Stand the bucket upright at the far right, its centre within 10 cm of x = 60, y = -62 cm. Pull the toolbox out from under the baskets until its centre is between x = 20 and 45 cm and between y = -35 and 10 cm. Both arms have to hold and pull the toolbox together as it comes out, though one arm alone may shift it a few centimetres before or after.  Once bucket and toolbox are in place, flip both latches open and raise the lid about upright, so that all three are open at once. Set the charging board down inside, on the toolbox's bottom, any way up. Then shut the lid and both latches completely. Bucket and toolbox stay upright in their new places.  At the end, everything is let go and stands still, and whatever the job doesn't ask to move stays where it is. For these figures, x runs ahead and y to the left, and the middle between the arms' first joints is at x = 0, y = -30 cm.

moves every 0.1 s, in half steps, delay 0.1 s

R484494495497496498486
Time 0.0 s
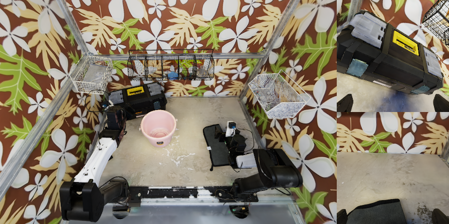C552 R587689369500525597600499500093 L430657375486538591578447534094

R466486491496490495486
R442474483493484493492
R428470479490478489500
R425474477484478488500
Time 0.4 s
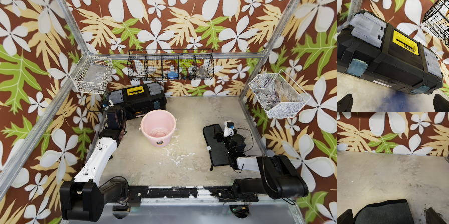C552 R580686367494526596600498507080 L430657375486538591578447534094

R452490487486486489500
R451498484482488487500
R446500481481486486500
R428480476482480484500
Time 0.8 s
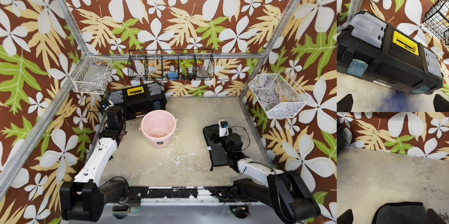C552 R570682364485531594598494518080 L430657375486538591578447534094

R447474486488486488500
R451478484487486487500
R447488479483486485500
R429476475483480485500
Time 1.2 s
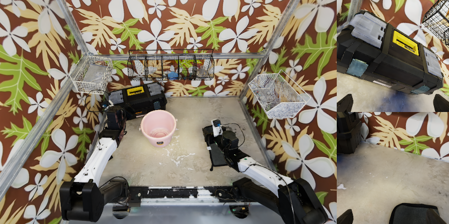C552 R558678361476537590595490529080 L430657375486538591578447534094

R445472482490486489500
R449472483490486489500
R447476479490486486500
R430466476488480485500
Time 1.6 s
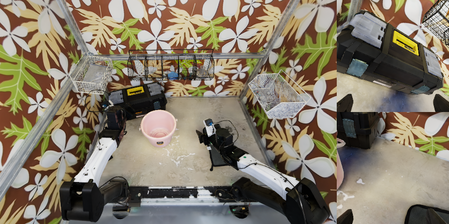C552 R547675358469543584591488540080 L430657375486538591578447534094

R447472484490484489500
R449478483488486488500
R445484478488484485500
R427474474488478485500
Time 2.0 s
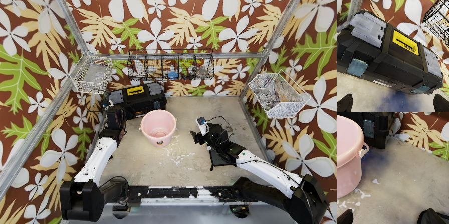C552 R536670355462549579585486550080 L430657375486538591578447534094

R445474482490484489500
R447476484491484488500
R441482482490482486500
R422478478488478485500
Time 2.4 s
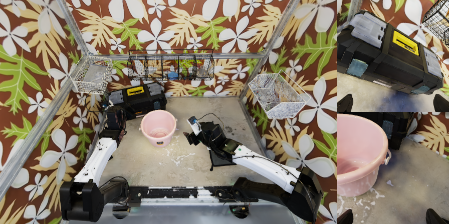C552 R525667352457555572579484560080 L430657375486538591578447534094

R442480483490482489500
R442484483490482489500
R437488480488480488500
R416486476487474487500
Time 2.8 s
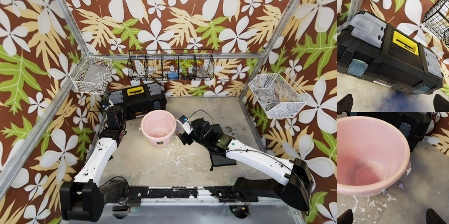C552 R514664350453560565572483568080 L430657375486538591578447534094

R434486481490480489500
R436490482490480489500
R433494482488478488500
R416494481487474487500
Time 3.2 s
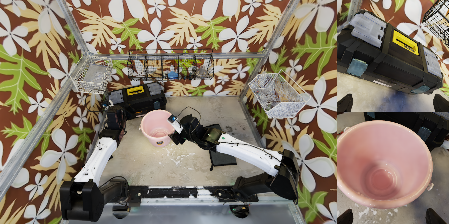C552 R502662348450566556564483575080 L430657375486538591578447534094

R434496481489478491500
R437498480490476489500
R434500481488476488500
R422498482488474488500
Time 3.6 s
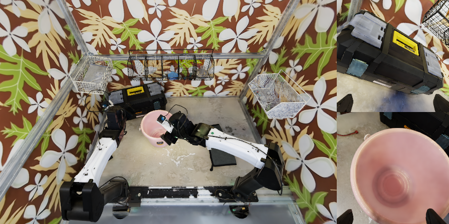C552 R490662347448571548554485583080 L430657375486538591578447534094

R434502481489478491500
R450506478490480489500
R460504480490482489500
R463500484491484492500
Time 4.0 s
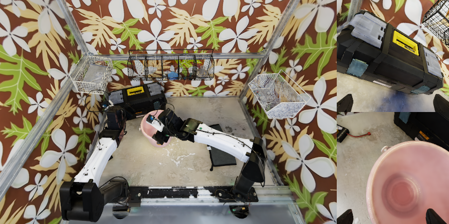C552 R479662346446574540546486588080 L430657375486538591578447534094

R468502483493486493500
R476506483493488493500
R477506484493488493500
R482504487494492494500
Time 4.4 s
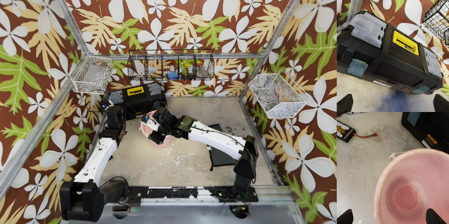C552 R474662345446577535541487591080 L430657375486538591578447534094

R484502488496492495500
R484502488496492495500
R480502487495490497500
R481502488495492497500
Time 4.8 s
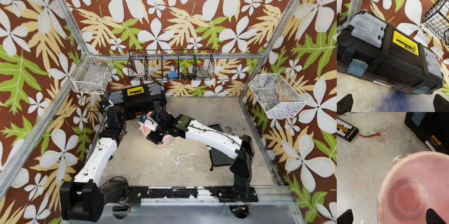C552 R472662344447578533538488592080 L430657375486538591578447534094

R486504489495492497500
R493504489497494498500
R495502490497494498500
R495502490
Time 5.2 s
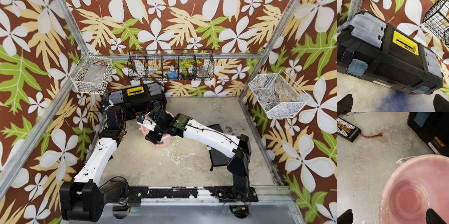C552 R471662344446579531537489592080 L430657375486538591578447534094

R495502490
R494502491
R494500491
R494500491
R494500491
R493500493
R494500494
R493500493
R494500491
R494500494
R493500493
R493500493
R493500493
R493500493
R495502492
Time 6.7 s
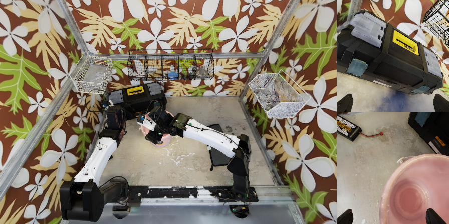C552 R471662344447579530536489593080 L430657375486538591578447534094

R495502492
R497502493
R498502496
hold
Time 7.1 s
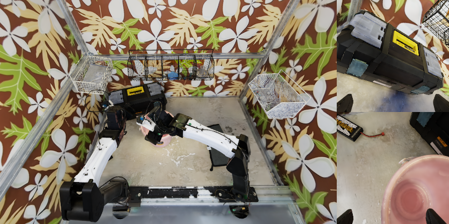C552 R470662343446579529535489593080 L430657375486538591578447534094

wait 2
R498508499
R498514499
R497534501
R496552502
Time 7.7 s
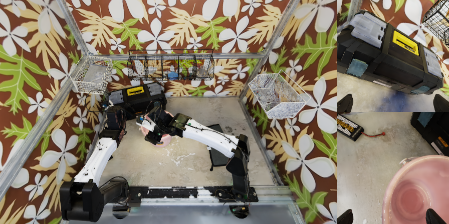C552 R470663343446579529535490593080 L430657375486538591578447534094

R499548502
R495538504
R493528507504502505500
R493530507504502505500
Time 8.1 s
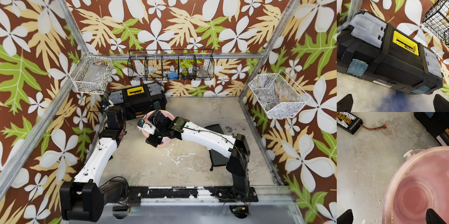C552 R470670343448581528534490593080 L430657375486538591578447534094

R496528507
R496520507
R496518507
R499520506
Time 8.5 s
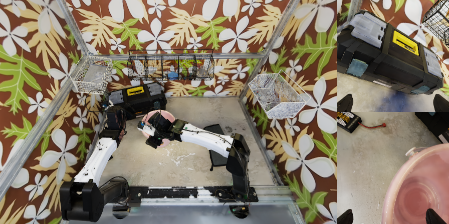C552 R469674343447580528534490593080 L430657375486538591578447534094

R499522506
R500518504
R500516504
R501518506
